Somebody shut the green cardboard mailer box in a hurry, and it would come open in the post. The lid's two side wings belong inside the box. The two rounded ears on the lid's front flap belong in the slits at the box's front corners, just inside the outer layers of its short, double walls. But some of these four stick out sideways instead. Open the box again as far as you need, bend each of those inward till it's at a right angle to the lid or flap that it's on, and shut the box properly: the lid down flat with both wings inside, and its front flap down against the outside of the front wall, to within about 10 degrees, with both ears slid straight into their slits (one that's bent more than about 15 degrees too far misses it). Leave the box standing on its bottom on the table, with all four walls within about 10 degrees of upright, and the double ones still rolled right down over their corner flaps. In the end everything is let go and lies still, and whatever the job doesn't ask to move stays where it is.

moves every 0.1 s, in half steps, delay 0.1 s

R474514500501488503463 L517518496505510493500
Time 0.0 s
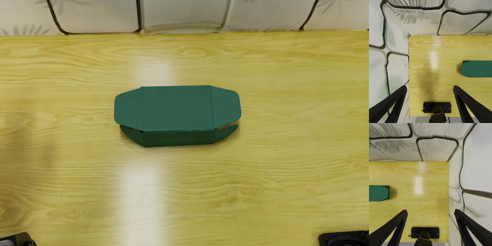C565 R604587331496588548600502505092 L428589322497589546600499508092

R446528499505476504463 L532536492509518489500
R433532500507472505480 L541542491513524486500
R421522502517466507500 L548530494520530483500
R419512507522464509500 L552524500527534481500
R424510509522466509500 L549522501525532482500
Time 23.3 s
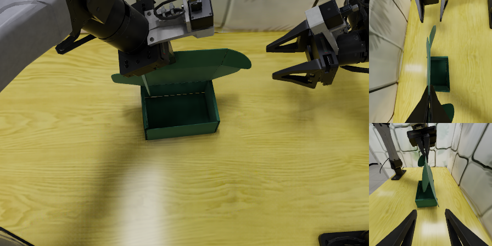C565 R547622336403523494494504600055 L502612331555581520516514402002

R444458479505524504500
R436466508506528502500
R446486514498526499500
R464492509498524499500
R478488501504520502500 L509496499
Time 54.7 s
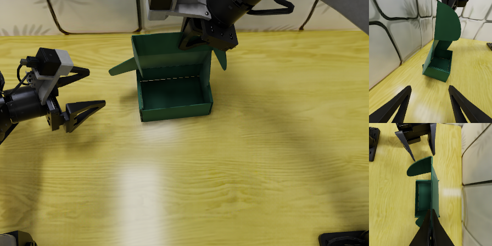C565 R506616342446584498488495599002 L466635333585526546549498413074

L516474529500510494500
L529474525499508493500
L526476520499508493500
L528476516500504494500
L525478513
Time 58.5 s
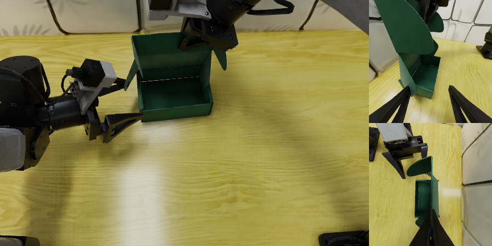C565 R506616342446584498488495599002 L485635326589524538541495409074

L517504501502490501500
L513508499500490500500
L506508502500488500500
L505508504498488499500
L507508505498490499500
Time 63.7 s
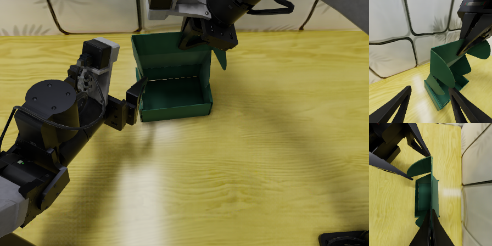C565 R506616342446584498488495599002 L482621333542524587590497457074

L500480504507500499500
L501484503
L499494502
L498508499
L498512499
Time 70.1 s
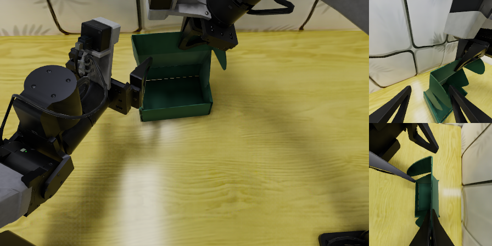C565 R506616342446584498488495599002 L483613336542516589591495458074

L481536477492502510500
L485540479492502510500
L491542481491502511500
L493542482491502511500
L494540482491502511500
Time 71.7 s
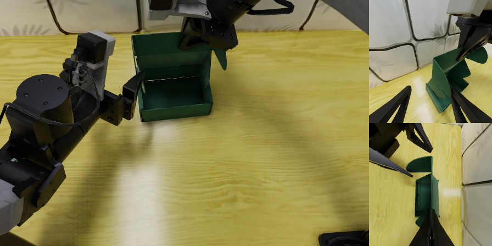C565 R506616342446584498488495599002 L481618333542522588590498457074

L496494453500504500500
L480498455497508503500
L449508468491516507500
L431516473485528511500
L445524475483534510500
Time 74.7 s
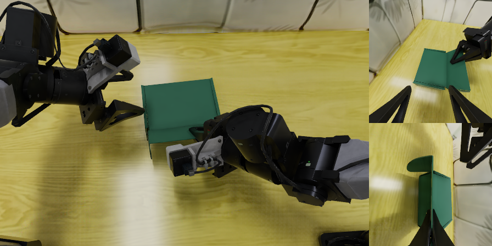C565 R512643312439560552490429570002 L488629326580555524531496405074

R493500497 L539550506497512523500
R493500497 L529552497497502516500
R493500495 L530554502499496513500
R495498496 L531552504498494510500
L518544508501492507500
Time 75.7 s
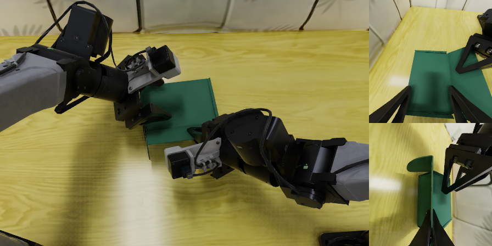C565 R511643312439559553490428568002 L500639328577562515521497402074

L501542503500494504500
L498542504500494504500
L497536501500494504500
L497528501500494504500
L497524501500494504500
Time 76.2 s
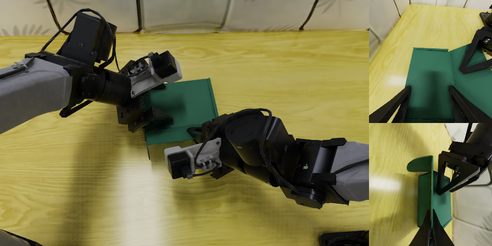C565 R511643312439559553490428568002 L500643328577562515522497402074

L497524501500494504500
L496524498500494506500
L496524498500494506500
L496522498498494506500
L497520497498494506500
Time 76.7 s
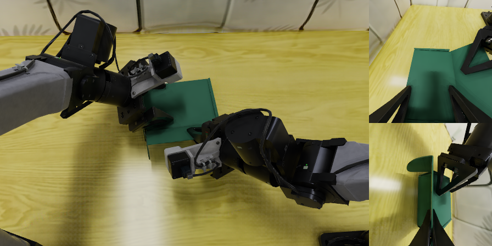C565 R511643312439558553490428568002 L501643329577562517522498403074

L495520496495496507500
L494518493495496507500
L492518492493496506500
L492518492493496506500
R500500500502500501540 L492518492492496508500
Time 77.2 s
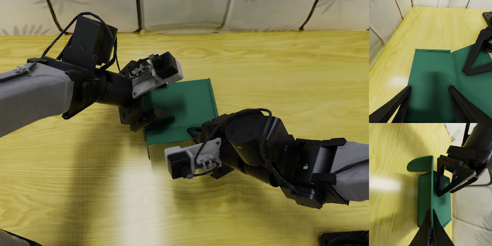C565 R511643312439558553490428568002 L501643329577561518523500403074

R500500500502500501540 L492518492492496508500
R501500503500500500540 L492518492492498508500
R500498504500502500515 L491518490491498505500
R500498504499502502508 L492518488491498505500
R500498504 L492518488491498505500
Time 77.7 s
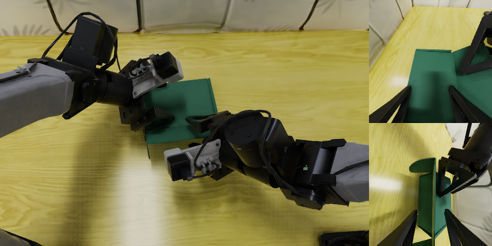C565 R511643311438559553489428568054 L501643329577561519523500403074

R500498504 L493516491491498505500
R500498504 L493516491493498506500
R517484490 L493514491493498506500
R532468475 L493514491493498506500
R547456461 L493514491493498506500
R552442454 L495514491493498506500
R559458464487504510500 L493514491493498506500
R570482477471506512500 L493514491493498506500
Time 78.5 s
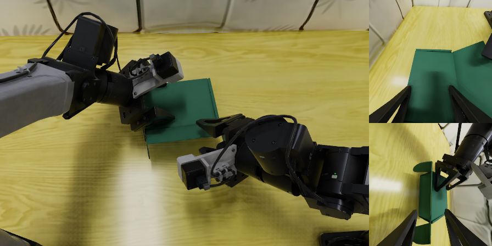C565 R516636306436557552490427567054 L501643329577561519523501403074

R576500484457506514500 L493514491492498503500
R573502485451504518500 L493514491492498503500
R565500475448500521500 L493514491493498506500
R560500466447496523500 L493514491493498506500
R541514465444494524500 L493514491491498505500
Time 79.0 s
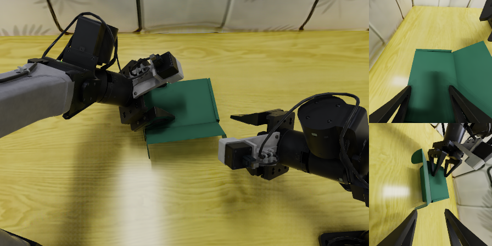C565 R531632307433559545503441581054 L501643329577561519523501403074

R523530466443494526500 L493514491492498503500
R507546468443492528500 L493514491492498503500
R499548471445492529500 L493514491492498503500
R491540479449494533500 L493514491491498505500
R482520486457496534500 L493514491493498506500
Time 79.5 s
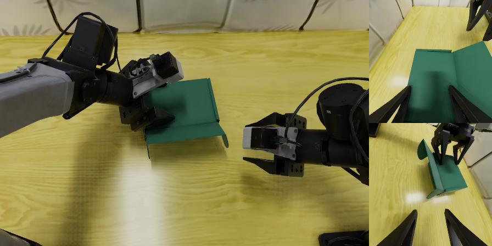C565 R537641305427563526510472596054 L501643329577561519523501403074

R480502491469496533500 L493514491491498505500
R473492493479496530500 L493514491492498503500
R473488491485496526500 L493514491492498503500
R473492491486496522500 L493514491492498503500
R476492490486498518500 L493514491491498505500
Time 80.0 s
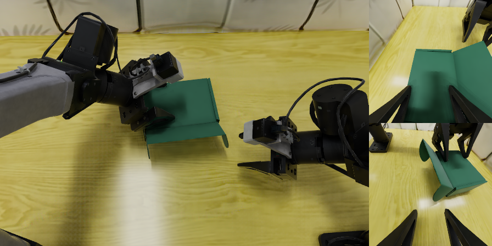C565 R536647304420558515513492599054 L501643329577561519523501403074

R478494491486498518500 L493514491491498505500
R480494491487500516500 L493514491494498504500
R480496490489498515500 L493514491492498503500
R484490491493498512500 L493514491492498503500
R487486490495496511500 L493514491491498505500
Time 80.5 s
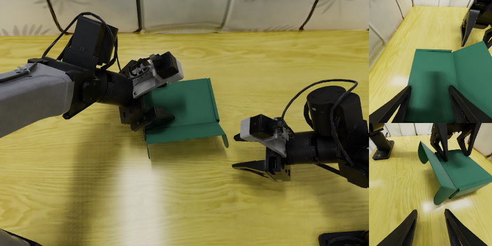C565 R534648304417555512515501599054 L501643329577561519523501403074

R489486491498496510500 L493514491491498505500
R491488490499496508500 L493514491492498503500
R491490490497496507500 L493514491492498503500
R493492491498496506500 L493514491491498505500
R496492494 L493514491491498505500
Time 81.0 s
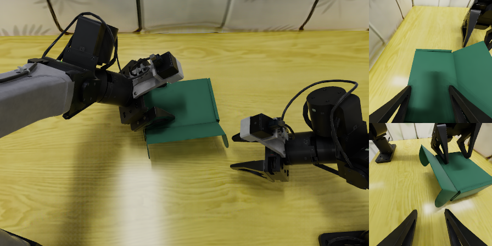C565 R533647304415552511515502599054 L501643329577561519523501403074

R497496497 L493514491492498503500
L493514491492498503500
L493514491492498503500
L493514491492498503500
L493514491491498505500
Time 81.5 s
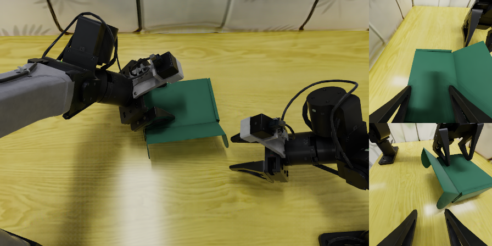C565 R532647303415551510513503599054 L501643329577561519523501403074

R496506500 L493514491491498505500
R492512499500498500500 L493514491492498503500
R489514500 L493514491492498503500
R488514502 L493514491491498505500
R487510501 L493514491492498503500
R485508500 L493514491492498503500
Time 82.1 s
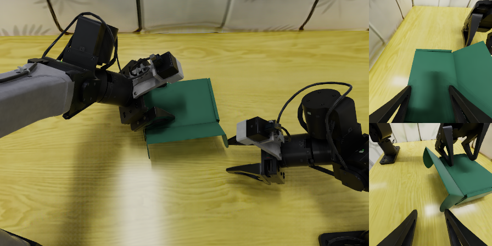C565 R530648302414550508511503599054 L501643329577561519523501403074

R484510502 L493514491491498505500
R491510507 L493514491491498505500
R497510512502506496500 L493514491492498503500
R503510514502506496500 L493514491492498503500
R503510514502506494500 L493514491491498505500
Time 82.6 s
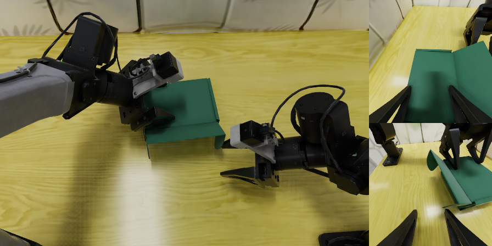C565 R527648301413549506509504600054 L501643329577561519523501403074

R503510512502506494500 L493514491491498505500
R503508512502506494500 L493514491491498505500
R503508512502506496500 L493514491492498503500
R502504510 L493514491492498503500
R501502507 L493514491491498505500
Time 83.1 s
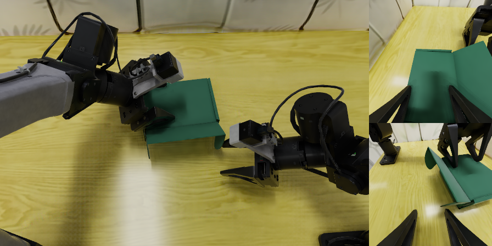C565 R528649301414551508511503599054 L501643329577561519523501403074

R500498504 L493514491491498505500
R500498504 L493514491494498504500
L493514491492498503500
L493514491491498505500
L493514491491498505500
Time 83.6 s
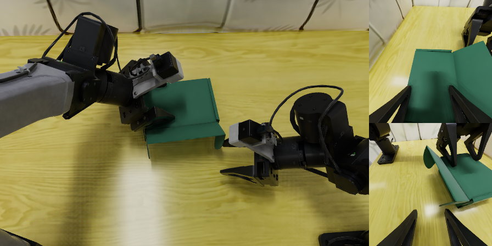C565 R528649302414551509512503599054 L501643329577561519523501403074

L493514491492498503500
R521498502 L493514491492498503500
R542498504 L493514491491498505500
R539470501497510497500 L493514491491498505500
R526444485496518494500 L493514491492498503500
R512424477493528491500 L493514491492498503500
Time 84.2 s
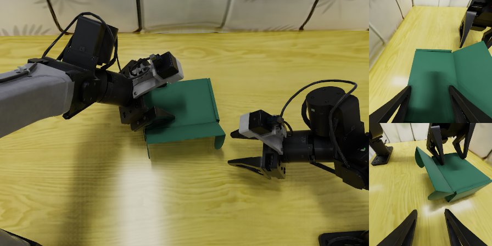C565 R532646306415550515518501598054 L501643329577561519523501403074

R511424485487538486500 L493514491491498505500
R504438502482548481500 L493514491491498505500
R500450511481554479500 L493514491492498503500
R479484519483554480500 L493514491491498505500
R461504531486552481500 L493514491491498505500
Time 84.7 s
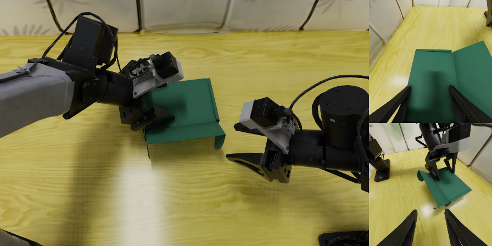C565 R528630302420553529535501594054 L501643329577561519523501403074

R456516538489548485500 L493514491491498505500
R446512545494548489500 L493514491492498503500
R436492549500548496500 L493514491492498503500
R432480547504544500500 L493514491491498505500
R458490523507532505500 L493514491491498505500
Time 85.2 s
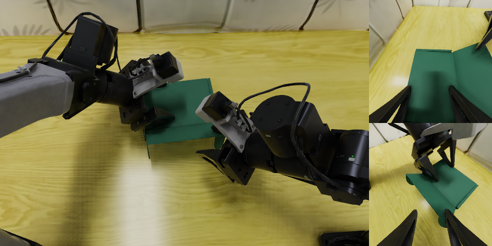C565 R516636306437566540555502583054 L501643329577561519523501403074

R486506498508524508500 L493514491492498503500
R501506492507516505500 L493514491492498503500
R508524486506512502500 L493514491491498505500
R508528486504510502500 L493514491492498503500
R508530486504506502500 L493514491492498503500
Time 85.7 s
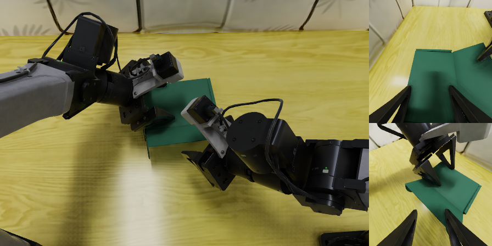C565 R512638304439564548563502578054 L501643329577561519523501403074

R506530490502506501500 L493514491491498505500
R504522495504506502500 L493514491494498504500
R503520499504506502500 L493514491492498503500
R503518497504504502500 L493514491491498505500
R504516500 L493514491491498505500
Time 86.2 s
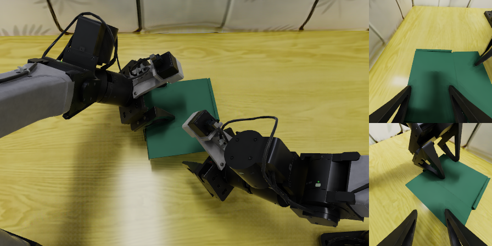C565 R513643302440564548564502577054 L501643329577561519523501403074

R504516502 L493514491491498505500
R503518503 L493514491492498503500
R504518502 L493514491492498503500
R504512502 L493514491491498505500
R504506502 L493514491491498505500
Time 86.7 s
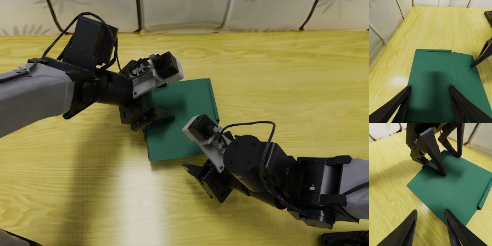C565 R513647302440564548564502577054 L501643329577561519523501403074

R504502502 L493514491491498505500
R504504502 L493514491492498503500
R506504500 L493514491492498503500
R506504500 L493514491491498505500
R506504500 L493514491491498505500
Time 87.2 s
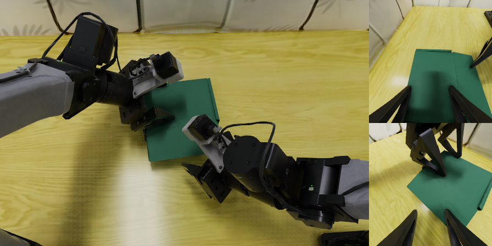C565 R513647302440563549564502577054 L501643329577561519523501403074

R504502500 L493514491492498503500
L493514491492498503500
L493514491491498505500
L493514491491498505500
L493514491492498503500
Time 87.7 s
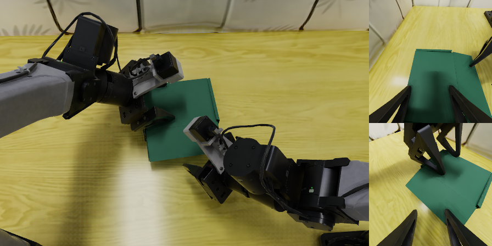C565 R513647302441563550565501576054 L501643329577561519523501403074

R499512502 L493514491491498505500
R500522504 L493514491491498505500
R499532513 L493514491492498503500
R498534521 L493514491492498503500
R494518519 L493514491491498505500
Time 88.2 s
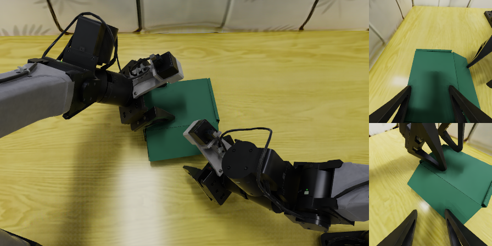C565 R514651302441564550565500576054 L501643329577561519523501403074

R492510525 L493514491491498505500
R490504524 L493514491494498504500
R490508524501494503500 L493514491492498503500
R490506518502494501500 L493514491491498505500
R489502515502492501500 L493514491491498505500
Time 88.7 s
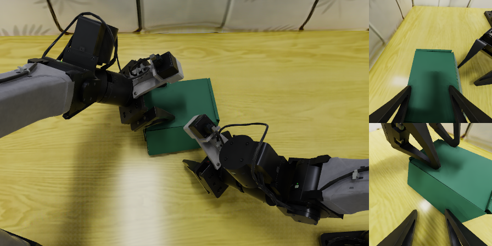C565 R514655307443563552567501574054 L501643329577561519523501403074

R489498517502492501500 L493514491491498505500
R489496517500492500500 L493514491492498503500
R488496519499492502500 L493514491492498503500
R483494519501492503500 L493514491491498505500
R481492518501492503500 L493514491491498505500
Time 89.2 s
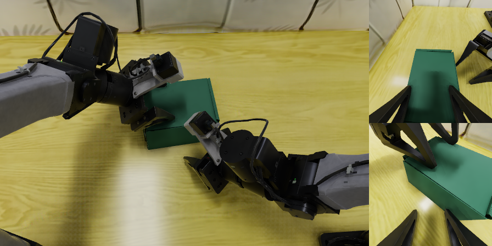C565 R515656309443564552567501574054 L501643329577561519523501403074

R481488514501492503500 L493514491492498503500
R478484510503492503500 L493514491492498503500
R478482510502492505500 L493514491491498505500
R478482510502492505500 L493514491492498503500
R478482510502492505500 L493514491492498503500
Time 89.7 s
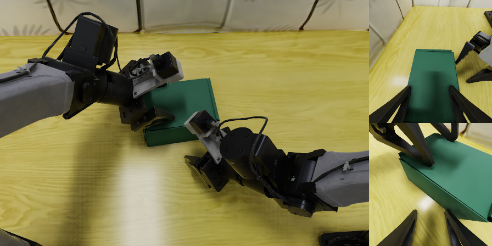C565 R515657309443565551567501574054 L501643329577561519523501403074

R482484507503494503500 L493514491491498505500
R488490503 L493514491491498505500
R496498500 L493514491492498503500
L493514491492498503500
L494514489492498503500
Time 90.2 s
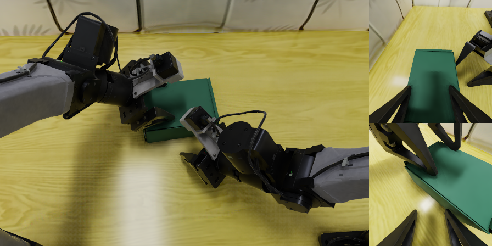C565 R512655310440563550565501576054 L501643330577561519523501403074

L493514491492498503500
L494514489491498505500
R503496493 L494514489491498505500
R508494482 L493514491492498503500
R511494474 L498506499492498503500
R516492468 L501498507492498503500
R537466468 L501466507492498503500
R562442476 L500434504492500503500
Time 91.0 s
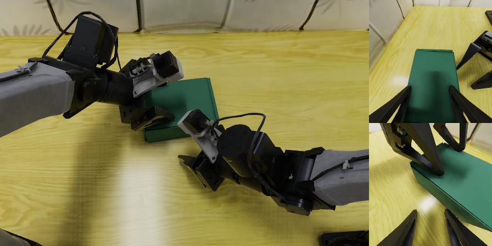C565 R511654308439562549563501578054 L501643330576562519524500403074

R579428481497508497500 L500414500
R588436483495508491500 L503394503
R590468482492506484500 L480396490507502494500
R585490479489504480500 L455400477512504492500
R573498476489502480500 L440412468515504491500
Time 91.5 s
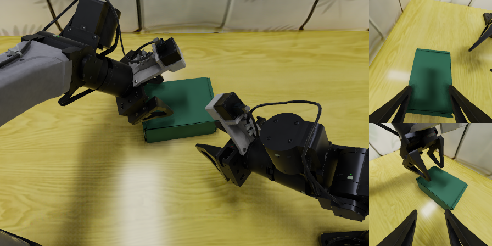C565 R520634307435555553565503576054 L499637329572568515527493404074

R557504478490500483500 L450428475515508489500
R538508481491498485500 L463442469512512488500
R525512487492498488500 L473448465510514487500
R518510488495498491500 L475446466513514486500
R514504488496498494500 L480440470515514485500
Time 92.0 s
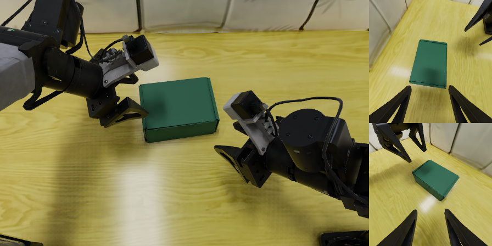C565 R527633306439561552566501575054 L488633325569570517530493405074

R513502490 L487440475516514483500
R512500492 L491444479516512483500
R509498493 L495446481516512483500
R506498496 L496446483516512483500
L498444484516512483500
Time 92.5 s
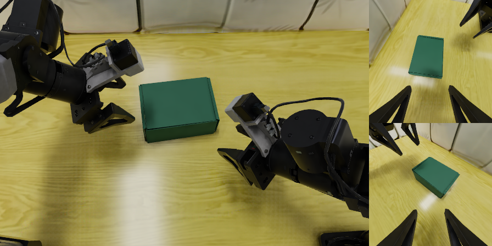C565 R528634305440563550565501576054 L482631322570570516529493405074

L497444486515510485500
L503444488518510484500
L508444492518510484500
L510446496518510484500
L512448497516510483500
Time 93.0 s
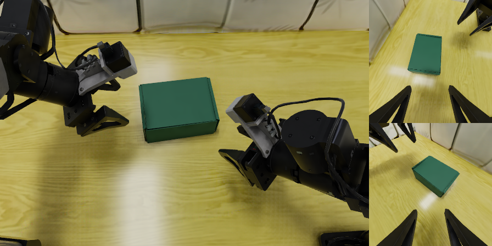C565 R529634305441563550565501576054 L480631320570570515528493404074

L512448498516508483500
L512448498518508484500
L511452500515508485500
L511464500512506488500
L508478501506504492500
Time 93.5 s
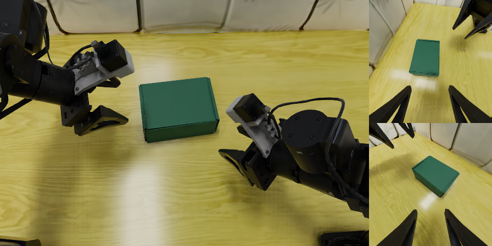C565 R529634305441563550565501576054 L481627320573566517525497403074

L505486504
L502488505
L502492505
L500496504
hold
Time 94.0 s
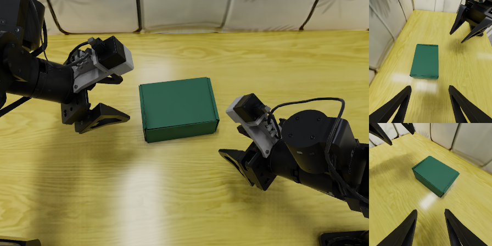C565 R529634305441563550565501576054 L482624320576563517524498403074

hold
hold
hold
hold
hold
